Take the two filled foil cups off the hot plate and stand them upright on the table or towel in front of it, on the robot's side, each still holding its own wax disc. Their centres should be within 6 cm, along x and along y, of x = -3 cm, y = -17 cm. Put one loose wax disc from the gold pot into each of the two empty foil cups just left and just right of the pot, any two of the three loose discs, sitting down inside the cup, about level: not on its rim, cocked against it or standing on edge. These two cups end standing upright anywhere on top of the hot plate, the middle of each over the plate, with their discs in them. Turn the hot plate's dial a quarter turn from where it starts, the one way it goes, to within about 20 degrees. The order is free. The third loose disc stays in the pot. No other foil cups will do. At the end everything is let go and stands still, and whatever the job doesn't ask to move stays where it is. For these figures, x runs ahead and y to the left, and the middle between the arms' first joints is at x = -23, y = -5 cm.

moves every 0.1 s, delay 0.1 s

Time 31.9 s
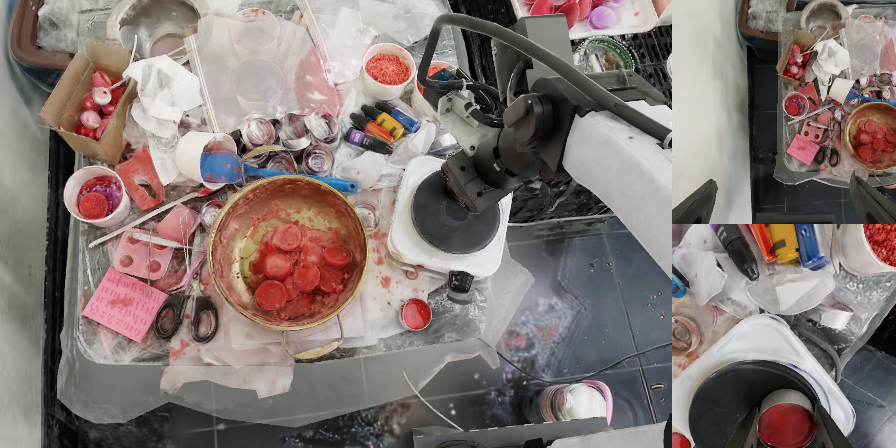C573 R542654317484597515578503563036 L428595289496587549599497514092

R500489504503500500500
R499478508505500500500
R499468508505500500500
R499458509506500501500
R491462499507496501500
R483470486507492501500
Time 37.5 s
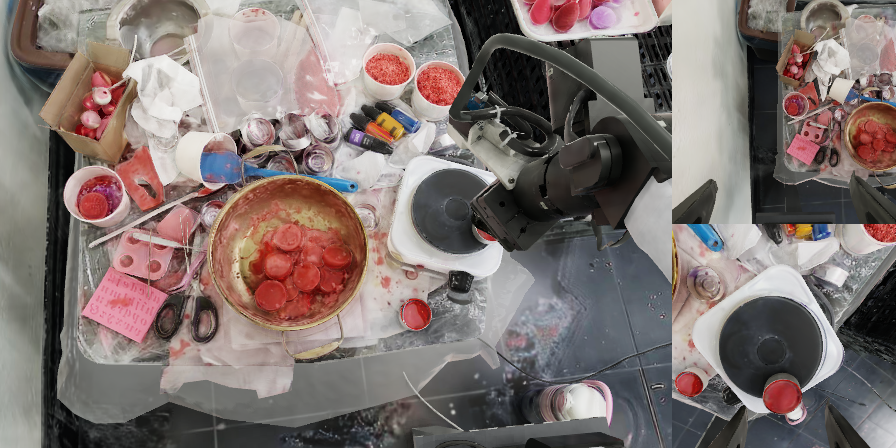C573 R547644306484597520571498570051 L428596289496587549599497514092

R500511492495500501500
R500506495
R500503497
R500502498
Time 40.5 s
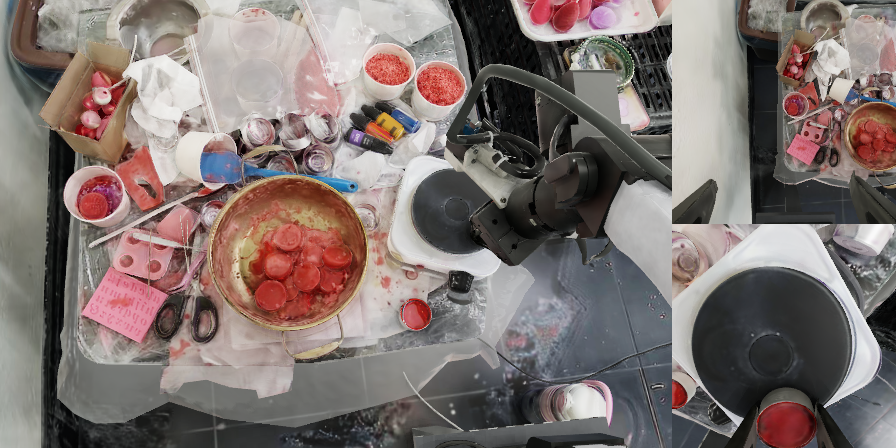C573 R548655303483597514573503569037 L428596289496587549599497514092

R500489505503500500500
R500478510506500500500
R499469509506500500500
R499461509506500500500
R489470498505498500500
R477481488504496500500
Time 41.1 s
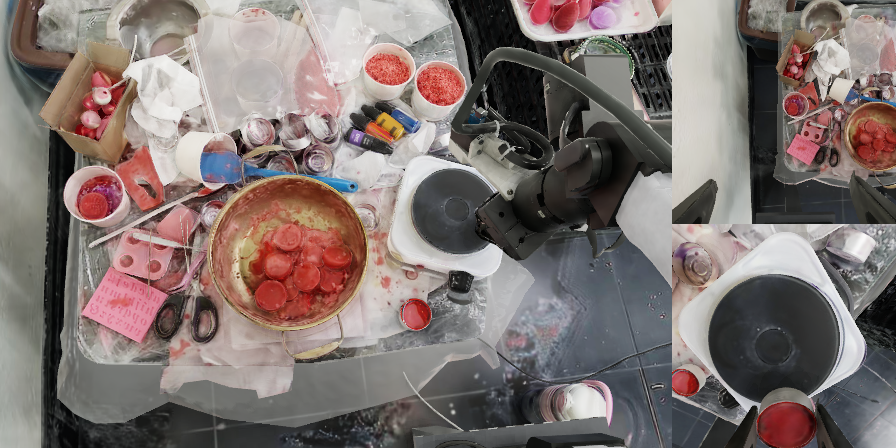C573 R548649304483597514573503569037 L428596289496587549599497514092

R469491477502494500500
R474497477501496500500
R476500473499497499500
R473499472499498499500
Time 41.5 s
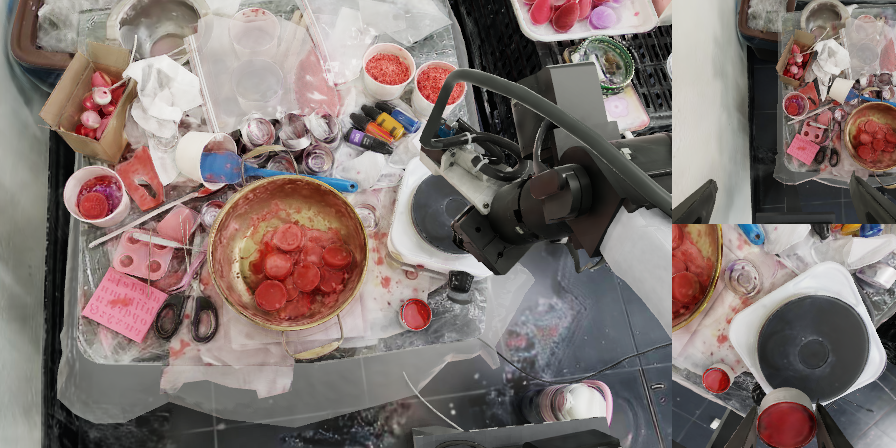C573 R540645300480597516567502574037 L428596289496587549599497514092

R469498469500497499500
R481498478
R482499478501500498500
R478500475500499498500
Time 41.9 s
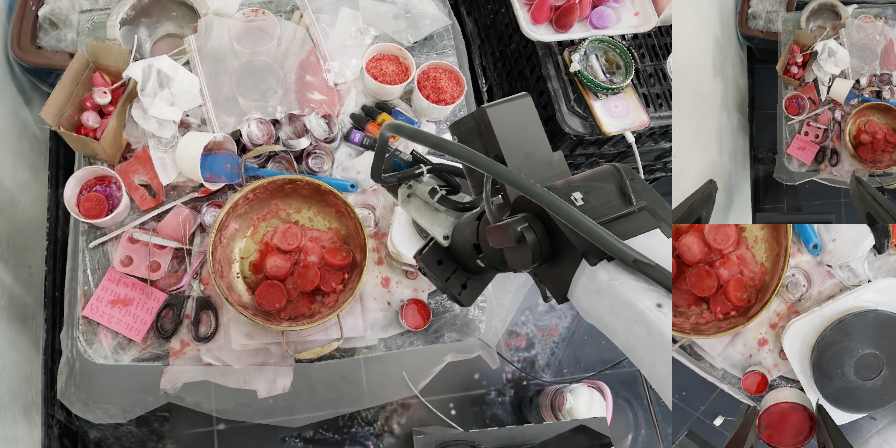C573 R529645292478597513562503578037 L428596289496587549599497514092

R472500471500498498500
R477513476500498498500
R482526481500498497500
R485534485499498496500
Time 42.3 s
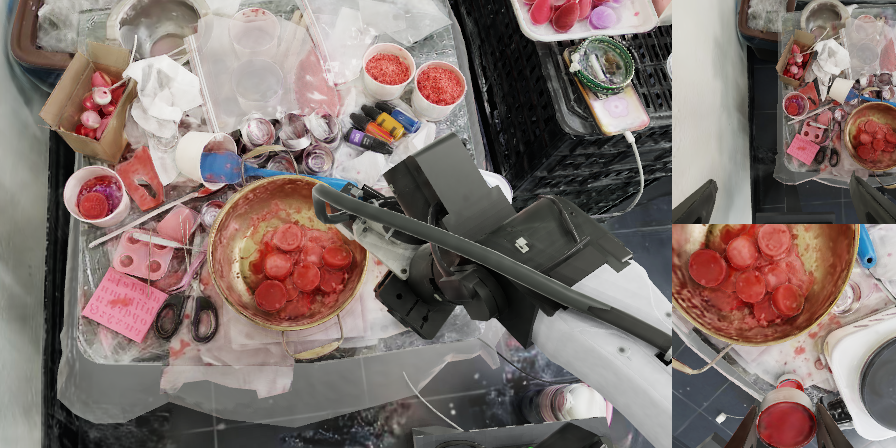C573 R518647283477597511556504583037 L428596289496587549599497514092

R493525489499499496500
R498525493499500496500
R500524498501499497500
R500527497500498497500
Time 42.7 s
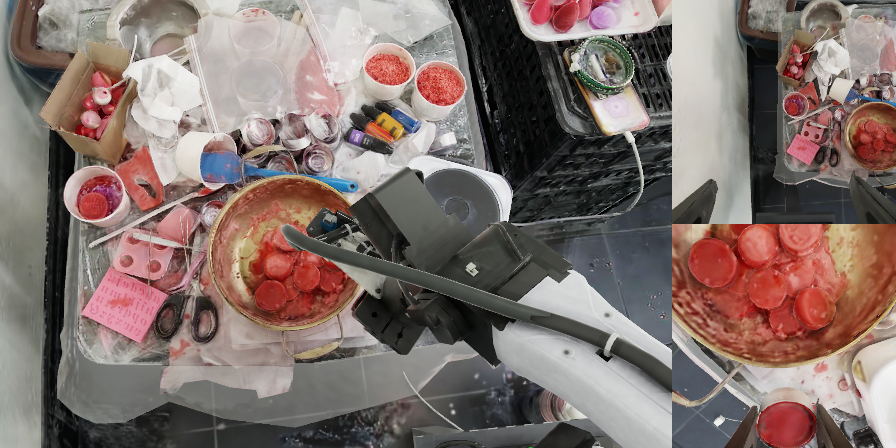C573 R514655281477597510554504584037 L428596289496587549599497514092

R502525495500498496500
R501520496500498497500
R501517496501498497500
R502514497501498497500
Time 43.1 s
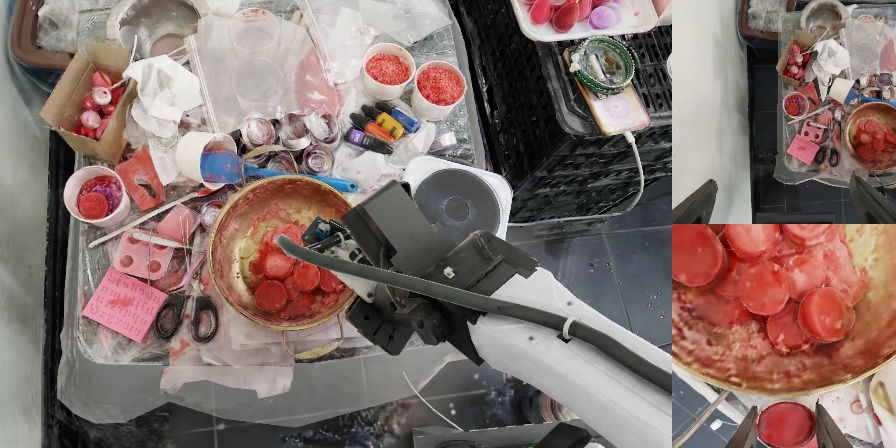C573 R513662281477597509553505585037 L428596289496587549599497514092

R503513497500498497500
R503512498501499497500
R504512498
R505512498
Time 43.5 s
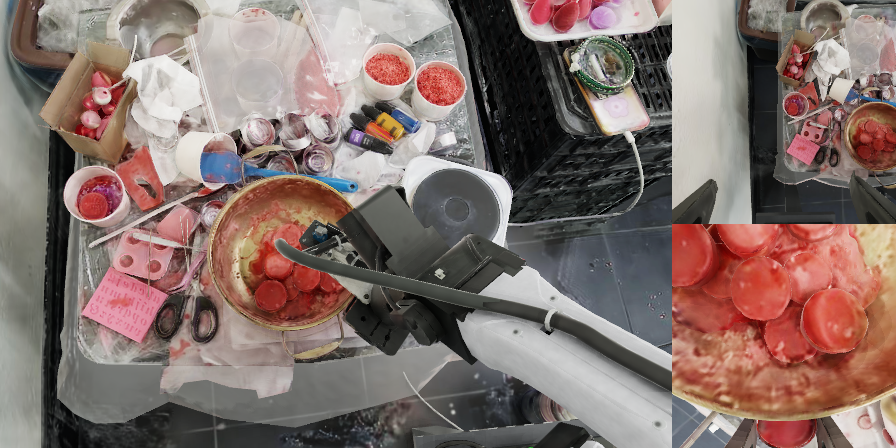C573 R513665282477597509553505585037 L428596289496587549599497514092

R505509498500500497500
R505506498500500497500
R504504499
R504503499
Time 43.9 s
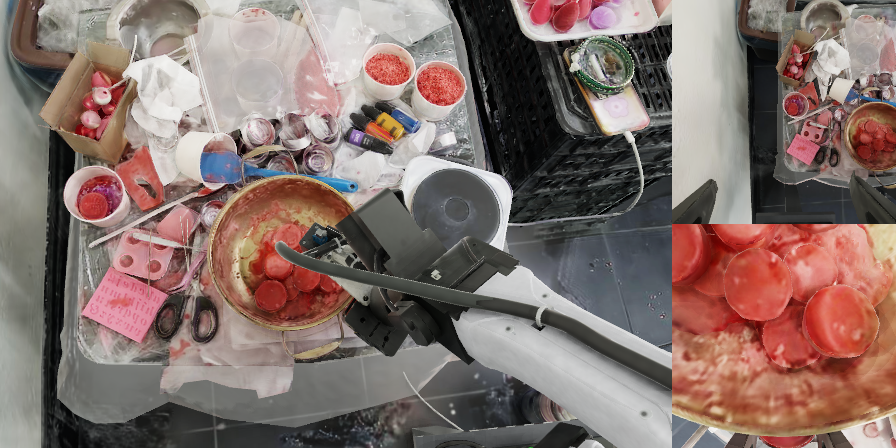C573 R513667281478597508553505585037 L428596289496587549599497514092

R504503499
R504503499
R503502499
hold
hold
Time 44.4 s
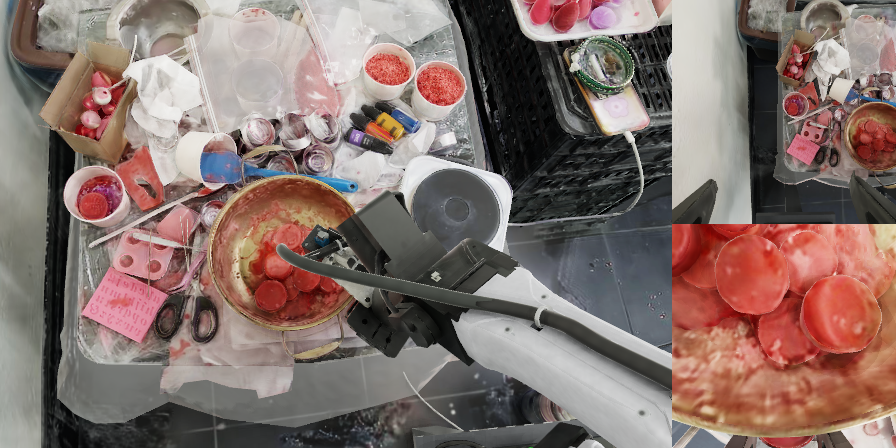C573 R514668281479597509553504585037 L428596289496587549599497514092

hold
R500500500501500499514
R500500500501500500513
R500500500500500500508
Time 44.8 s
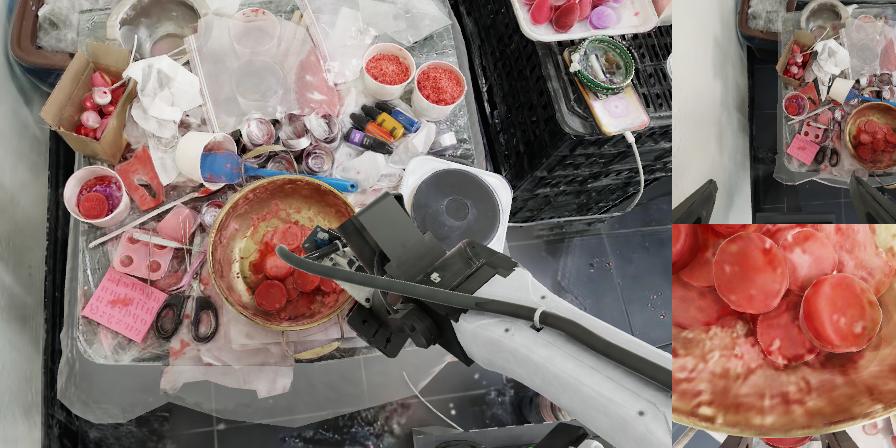C573 R514668281480598509553503585045 L428596289496587549599497514092

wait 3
R495489504502500502500
R492479508504500504500
R492470508504500504500
R490461510505500505500
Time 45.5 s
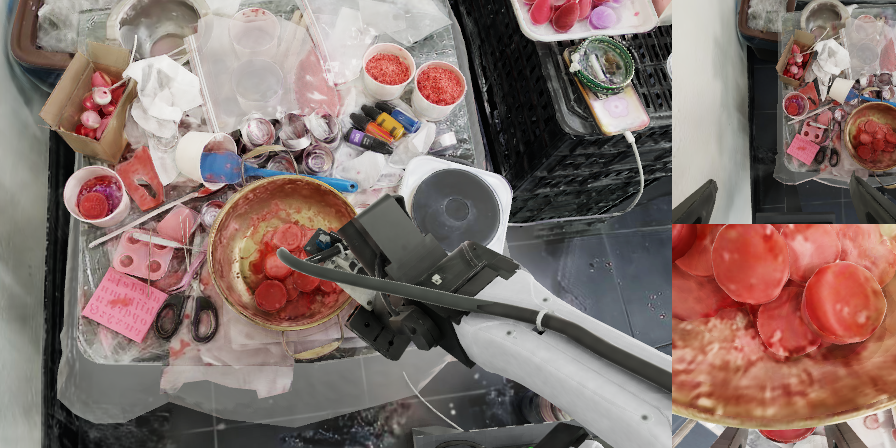C573 R515668280481598509553503585049 L428596289496587549599497514092

R492447513505500504500
R495437515504501504500
R494433519501502500495
R494435520498503496495
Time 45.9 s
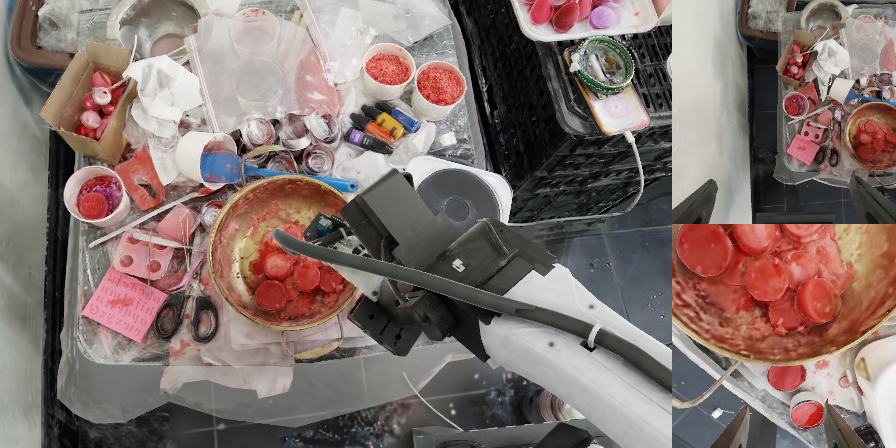C573 R515653281482598507553503585048 L428596289496587549599497514092

R496458533496504493492
R498483545496505491492
R502498541496504492492
R504505539497502492492
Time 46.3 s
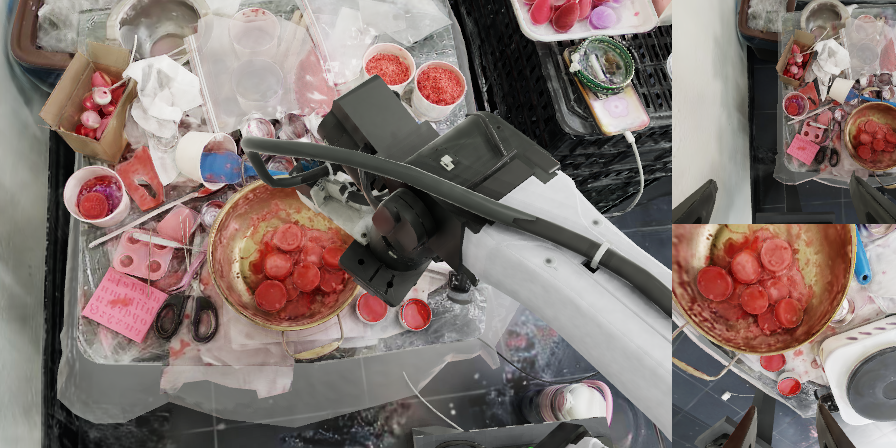C573 R513642290490600501557505582037 L428596289496587549599497514092

R503507540497501493492
R503510542497501493492
R505514540497501493492
R505514537497501494492
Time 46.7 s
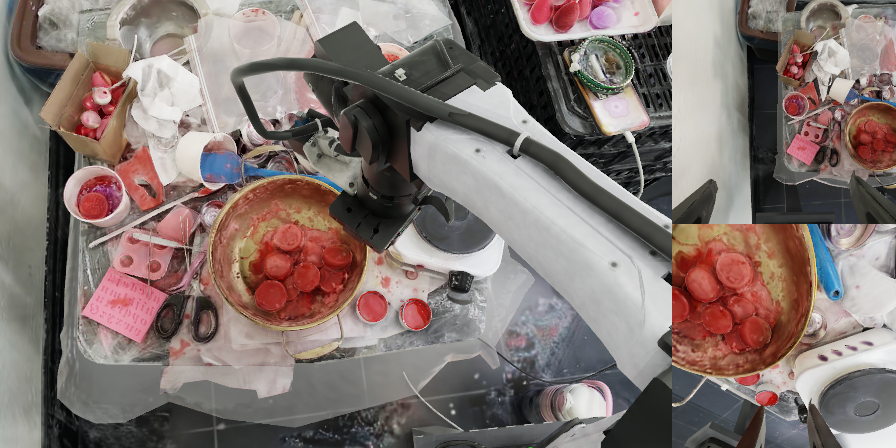C573 R514646300498600495559505581027 L428596289496587549599497514092

R505512534498501495492
R504509528498501496492
R504509518499500497494
R503510511
